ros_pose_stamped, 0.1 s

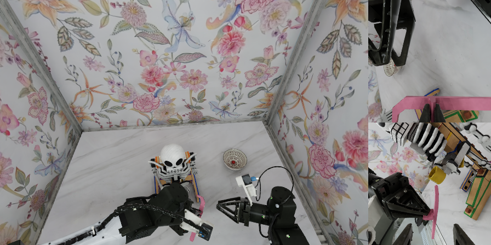R 178 -148 218, 33 94 -12, 52 -28 -81, 46. L 165 -69 201, 23 -67 -70, -72 37 -59, 7. Camera -60 -28 866, 70 -3 -72, -6 -100 -2
right_pose: {position: {x: 0.1780, y: -0.1482, z: 0.2176}, orientation: {x: -0.741, y: -0.107, z: -0.307, w: 0.588}}
right_gripper: {position: 0.0456}
left_pose: {position: {x: 0.1652, y: -0.0693, z: 0.2010}, orientation: {x: 0.410, y: -0.826, z: 0.382, w: 0.052}}
left_gripper: {position: 0.0073}

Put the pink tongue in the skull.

right_pose: {position: {x: 0.1797, y: -0.1438, z: 0.2145}, orientation: {x: -0.741, y: -0.104, z: -0.307, w: 0.588}}
right_gripper: {position: 0.0460}
left_pose: {position: {x: 0.1654, y: -0.0711, z: 0.2069}, orientation: {x: 0.410, y: -0.823, z: 0.390, w: 0.056}}
left_gripper: {position: 0.0000}
